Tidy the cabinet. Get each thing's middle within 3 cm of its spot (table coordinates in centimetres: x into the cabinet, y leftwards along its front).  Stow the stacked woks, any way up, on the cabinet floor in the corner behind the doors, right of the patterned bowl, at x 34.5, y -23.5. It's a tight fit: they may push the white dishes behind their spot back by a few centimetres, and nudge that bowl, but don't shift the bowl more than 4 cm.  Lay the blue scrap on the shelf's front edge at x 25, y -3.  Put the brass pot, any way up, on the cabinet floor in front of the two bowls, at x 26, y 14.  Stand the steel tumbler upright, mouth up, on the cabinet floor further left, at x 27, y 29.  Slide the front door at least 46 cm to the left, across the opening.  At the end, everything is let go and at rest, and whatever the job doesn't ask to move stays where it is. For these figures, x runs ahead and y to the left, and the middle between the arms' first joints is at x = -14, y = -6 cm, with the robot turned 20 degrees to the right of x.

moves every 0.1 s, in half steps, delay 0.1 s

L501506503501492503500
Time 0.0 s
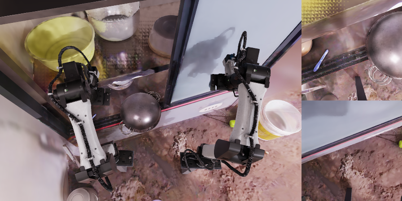C560 R584652361501588547600500497094 L446654345502589545600499496094

L500512507504486505500
L512526508507480507500
L519530508513476509500
L536538507518474510500
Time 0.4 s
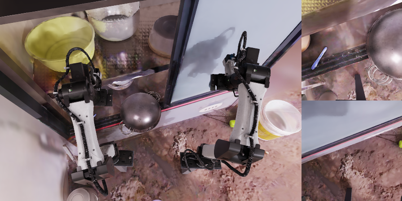C560 R584652361501588547600500497094 L450660345499591542600502499094

L543544507522472507500
L552558506524472504500
L555564504526470501500
L559568501533472498500
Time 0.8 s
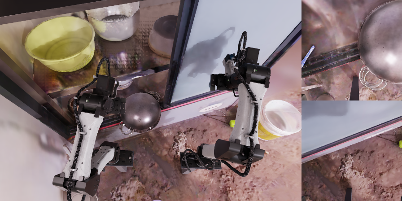C560 R584652361501588547600500497094 L462672342495589545600506499094

L562568501536474493500
L562570498541478489500
L564568495544480484500
L561566493544484481500
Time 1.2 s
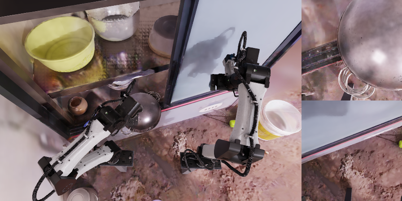C560 R584652361501588547600500497094 L474689337495584554600508496094

L554562491542488480500
L542550495539488481500
L535544495537492481500
L524532500531492482500
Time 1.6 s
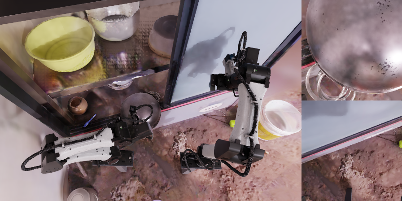C560 R584652361501588547600500497094 L483701332502576565600503493094

L517528500528496487500
L511518502524496490500
L506514502520498492500
L499510504517498497500
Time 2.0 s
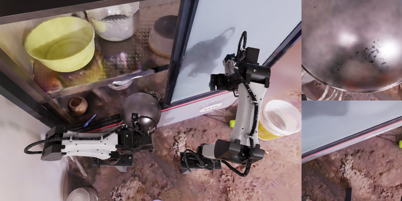C560 R584652361501588547600500497094 L485707330506571570600500491094

L497506505514500500500
L496500507512498503500
L494496508511498502500
L498498503504498501500
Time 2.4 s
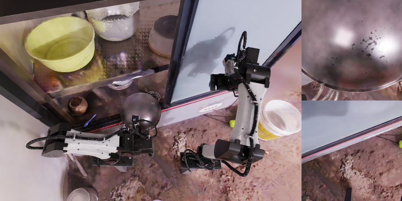C560 R584652361501588547600500497094 L486709329507569572600500490094

L501500498497500498500
hold
hold
hold
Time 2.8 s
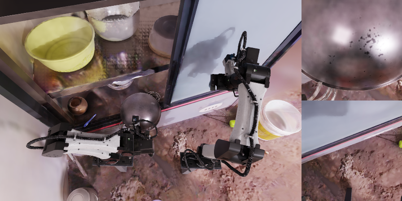C560 R584652361501588547600500497094 L486710329508571570600498490094

hold
L497496501
L497496501
L499496502
L499496502
L499496502
L499496502
L499496502
L499496502
L499496502
L510498509503498499500
L523500516503494495500
L532502524505492496500
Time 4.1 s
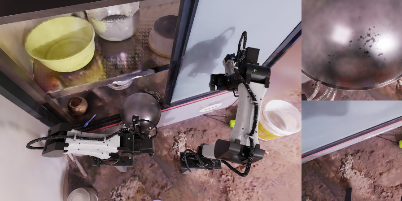C560 R584652361501588547600500497094 L487710330507571570600498492094

L537504527504492498500
L529502532504498498500
L525494534505506496500
L519492530503514495500
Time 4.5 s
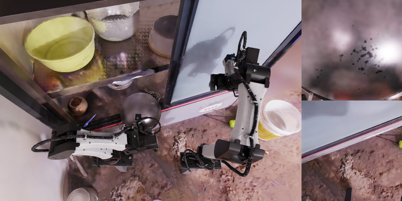C560 R584652361501588547600500497094 L489712334502570571600502496094

L512494525504518498500
L510496524505520496500
L512500525505520496500
L514500526505520496500
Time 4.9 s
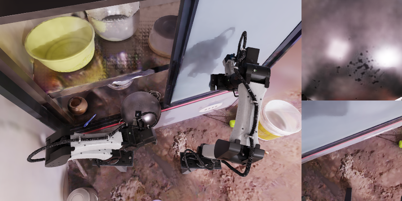C560 R584652361501588547600500497094 L488711337506570571599502490094

L517502526505522496500
L517502526505522496500
L517502526503524495500
L518500527504524493500
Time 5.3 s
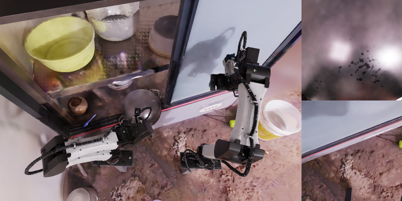C560 R584652361501588547600500497094 L487711342510569572599502484094

L518502527504526493500
L521502529506528494500
L523500530507530493500
L524498533508530491500
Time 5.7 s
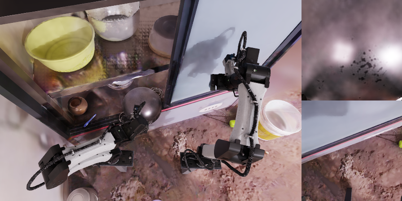C560 R584652361501588547600500497094 L486711346516568572597502477094

L524496533511532491500
L524494536513532492500
L523492537513532492500
L524490540516532491500
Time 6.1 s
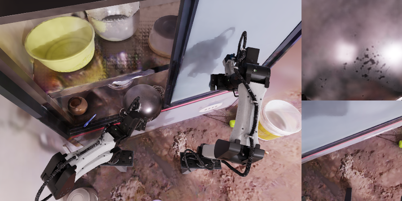C560 R584652361501588547600500497094 L485711352523566572595501469094

L524488543517530490500
L524488543518530491500
L523488545518530491500
L521486543521528490500
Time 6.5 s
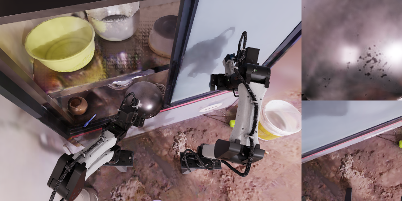C560 R584652361501588547600500497094 L485711358530562572592501462094

L519486544521528490500
L520486542521526490500
L520486542520526492500
L521486541520526492500
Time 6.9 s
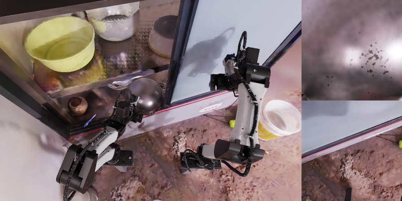C560 R584652361501588547600500497094 L484711365536558573589501455094

L521484541520526492500
L519488539518526491500
L518486541518524491500
L524482543516520491500
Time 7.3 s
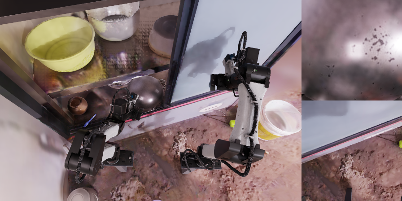C560 R584652361501588547600500497094 L483714370542555573586501449094

L526486540510514492500
L529488539507512493500
L528488541506510494500
L528488541504510493500
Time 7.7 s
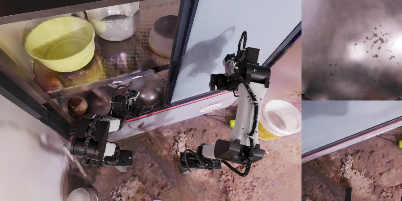C560 R584652361501588547600500497094 L485714376545553572584501446094

L528490541504510493500
L530490542506508494500
L530490542506508494500
L533492541505508496500
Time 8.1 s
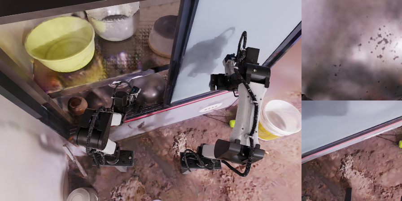C560 R584652361501588547600500497094 L487714381547552571583501445094

L533492541505508496500
L535492541505508496500
L535492541505508496500
L535492541506508494500
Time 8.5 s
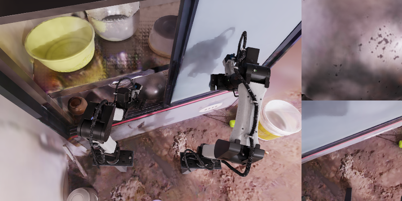C560 R584652361501588547600500497094 L490714387548552571582501443094

L537492542506508494500
L538492540506508494500
L538494540503508495500
L541494540503506495500
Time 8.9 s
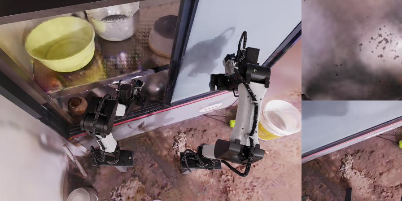C560 R584653361501588547600500497094 L493714392550551570581501442094

L541494540503506495500
L534494528503506495500
L532494524503506495500
L532496524502504494500
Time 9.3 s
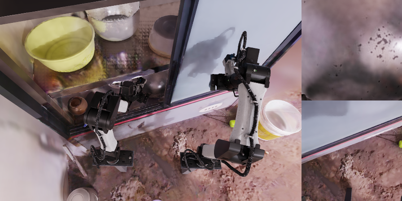C560 R584653361501588547600500497094 L495714396550550570581502441094

L534496525502504494500
L532496521502504494500
L531496518502504494500
L531496518502506494500
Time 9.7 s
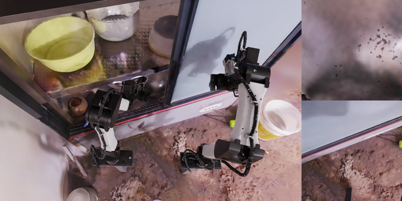C560 R584653361501588547600500497094 L497714399550550571581502441094

L533496522503506492500
L533496522503506492500
L530496516502506494500
L527496511502506494500
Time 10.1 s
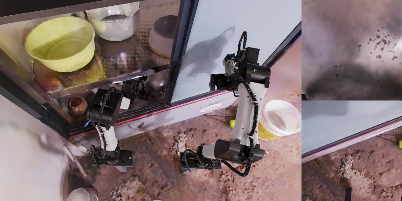C560 R584653361501588547600500497094 L498713401551549570580502441094

L526496508502506494500
L526496508502506494500
L525496510502506494500
L526496508502506494500
L526496508502506494500
L526496508502506494500
L526496508502506494500
L526496508502506494500
L526496508502506494500
L526496508502506494500
L526496508502506494500
L522492500503506492500
L516486494504508493500
L511482483504508493500
L506478473504510493500
L491484453502512494500
L479486438502512494500
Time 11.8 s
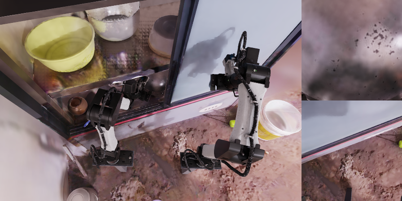C560 R584653361501588547600500497094 L498713398552550570580502440094

L452504417491510496495
L435522400481508499495
L412530387474504499488
L400526384475502498490
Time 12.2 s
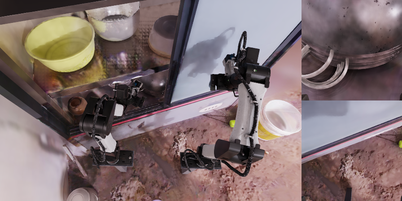C560 R584653361501588547600500497094 L484716385549556567582498442085

L391520383476494496485
L392518381477490494490
L400516380478484493485
L405516380481480492490
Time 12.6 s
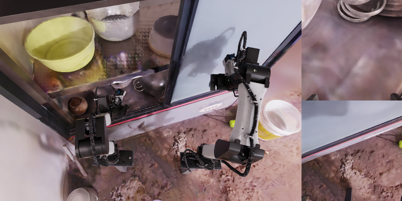C560 R584653361501588547600500497094 L459718371536563569590495457066

L411516382484474492487
L414514384487470491492
L426508395490468493495
L434502408494468494500
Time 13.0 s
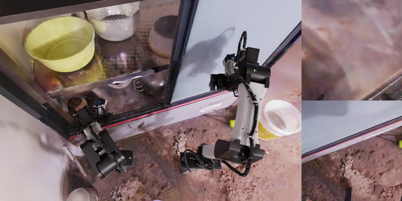C560 R584653361501588547600500497094 L436719354514568572599495485054

L454496425499474497500
L459492439501478498500
L471486457506484499500
L475482469507488500500
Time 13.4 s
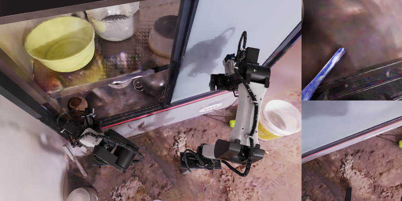C560 R584653361501588547600500497094 L425720341498571570600497507053

L481476482509492501500
L482472490511494502500
L488472497511498502500
L490474501512498501500
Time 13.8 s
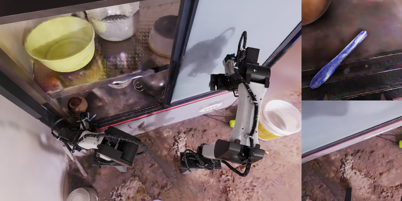C560 R584653361501588547600500497094 L420720337491572569599498515053

L498476506512502501500
L502476511512504501500
L499482512509504501500
L494488508505502503500
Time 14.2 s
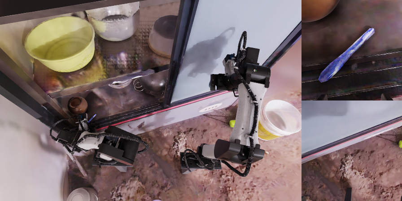C560 R584653361501588547600500497094 L419720336489572568599499517053

L496488509506502502500
L496488509506502502500
L496488509508502503500
L496488509508502503500
L496488509508502503500
L496488509506502502500
L496488509506502502500
L496488509506502502500
L496488509508502503500
L496488509506502502500
L496488509506502502500
L496488509506502502500
L496488509506502502500
L485480519507498504500
L474474528508494506500
L465466549509492508500
L460464560509490511500
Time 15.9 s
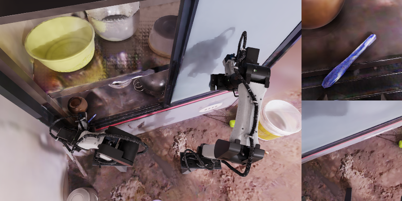C560 R584653361501588547600500497094 L418717339488570570599501516053

L465478566508492510500
L467492563507490507500
L476512549505492503500
L484524538503492502500
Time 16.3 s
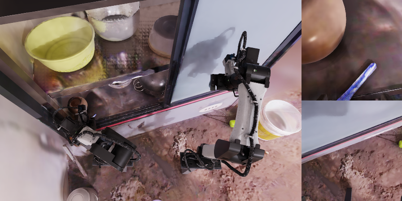C560 R584653361501588547600500497094 L416716349488568572599502515053

L489528524501494503500
L495534514
L498534503
L499536497
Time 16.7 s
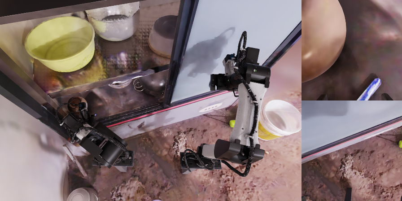C560 R584653361501588547600500497094 L416720352488568573599502515053

L499534494499496502500
L499532494
L502530494497498501500
L506528492497498498500
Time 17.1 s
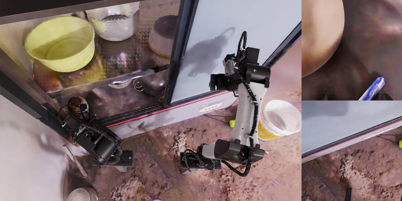C560 R584653361501588547600500497094 L416724352488568572599502516053

L506524492
L506520492
L511520488495498497500
L513522485492498494500
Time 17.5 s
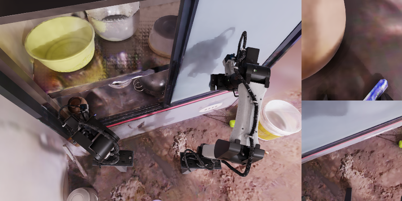C560 R584653361501588547600500497094 L415724353487567573599502515053

L513522485492498494495
L513522485492498494495
L513522485492498494492
L513522485492498494492
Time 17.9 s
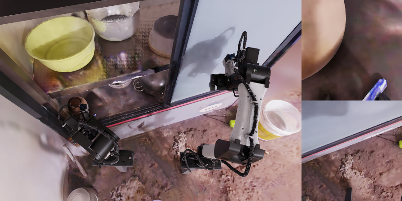C560 R584653361501588547600500497094 L415724353487567573599502515046

L513522485492498494492
L513522485492498494492
L513522485492498494492
L513522485492498494492
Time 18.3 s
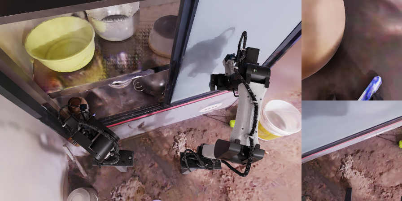C560 R584653361501588547600500497094 L415724353488567573599502515034

L510520485492498494492
L508520484492498497492
L507520486491496496492
L510520485491498496492
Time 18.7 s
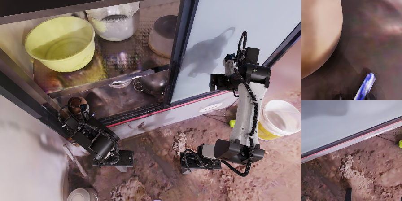C560 R584653361501588547600500497094 L416724353488567573599501515023

L510520485491498496492
L508520484492496494492
L510520485492496494492
L510520485492496494494
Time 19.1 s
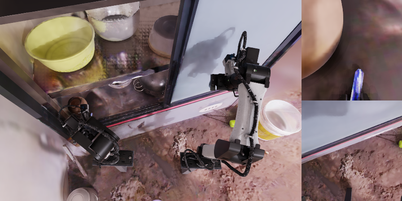C560 R584653361501588547600500497094 L416724353488567573599502515012

L510520485492496494495
L508520484492496494495
L508520484492496494495
L510520485492498494506
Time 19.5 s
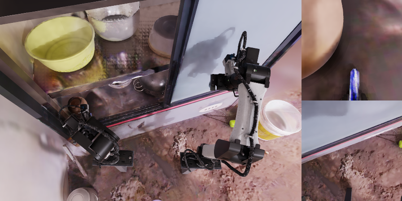C560 R584653361501588547600500497094 L416724353488567573599502515011

L512520486492498494500
L512520486492498494500
L510520485492498494500
L510520485492498494500
L510520485492498494500
L510520485492498494500
L512520486492498494500
L510520485492498494500
L510520485492498494500
L512520486492498494500
L512520486492498494500
L510520485492498494500
L510520485492498494500
L517516482490498491500
L523512477486498488500
L527492475487500487500
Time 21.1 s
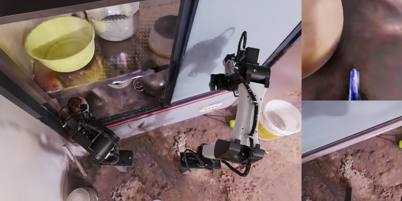C560 R584653361501588547600500497094 L416724353488567573599502515011

L531474472488502485500
L538450472489508488500
L542428477492512490500
L557398483497522498500
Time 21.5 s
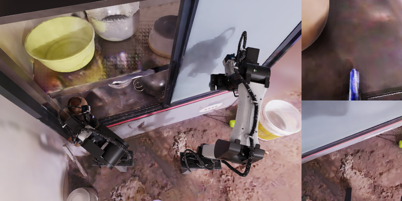C560 R584653361501588547600500497094 L421720348493573568599497514011

L574386483499530502500
L595372484501538506500
L611364486500546507500
L611362493501544506500
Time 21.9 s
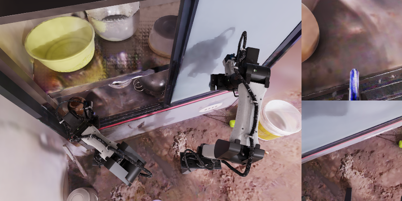C560 R584653361501588547600500497094 L430701346497572569600504500011

L602362496499538504500
L594364503497532498500
L587360510496526492500
L581350519498522489500
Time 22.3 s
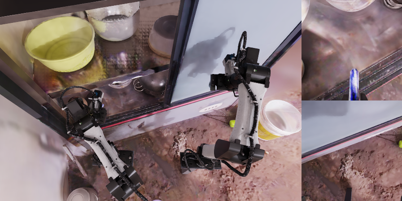C560 R584653361501588547600500497094 L446678348511571570597509476011

L578352524499518487500
L576356534501514488500
L573358542503510488500
L560374565503500488500
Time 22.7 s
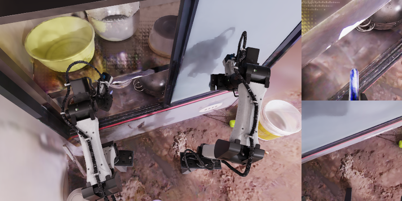C560 R584653361501588547600500497094 L460655354525570567592506460011

L548388583502492489500
L544406614507486490500
L544412636511480491500
L542428642518478491500
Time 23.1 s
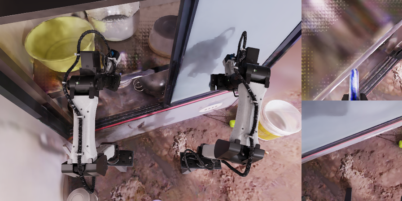C560 R584653361501588547600500497094 L470643370528573563591501459011

L540424641528480490500
L533456616527482492500
L528484598524486492500
L518496563523490494500
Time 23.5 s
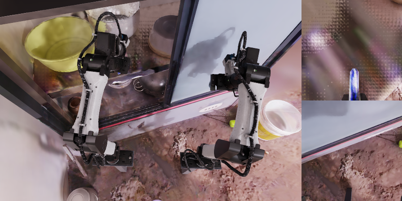C560 R584653361501588547600500497094 L476642387524571566594500465011

L512500539523494494500
L508496527521496495500
L508482517523498494500
L506470509523500494500
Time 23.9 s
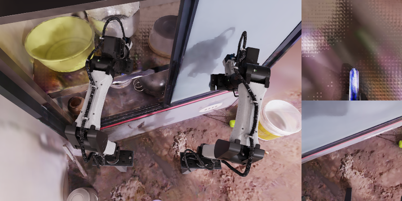C560 R584653361501588547600500497094 L477650390523571566594500467011

L507478504518500495500
L507478504515500496500
L504478505512500496500
L503490499504500498500
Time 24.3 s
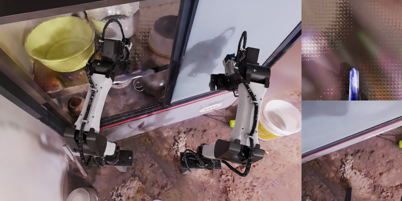C560 R584653361501588547600500497094 L477650390524569569594501467011

L500504493496500499500
L500502493
L500502493
L500502493
L500502493
L500502493
L500502493
L500502493
L500502493
L500502493
L500500493
L501500496
hold
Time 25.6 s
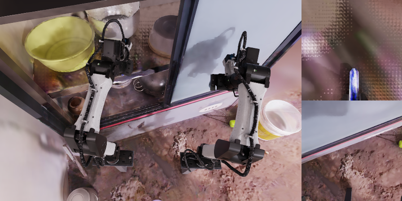C560 R584653361501588547600500497094 L477650390524569568594500467011

hold
hold
L499500497500500500530
L499500497500500500530
L499500497500500500518
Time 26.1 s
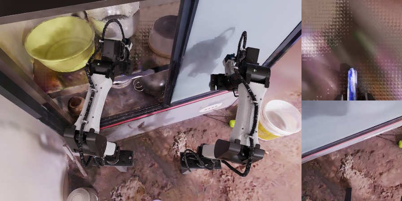C560 R584653361501588547600500497094 L477650389525569568594500466039

hold
L496502499
L496502502
L496490499
L498480496
L499458497503498502500
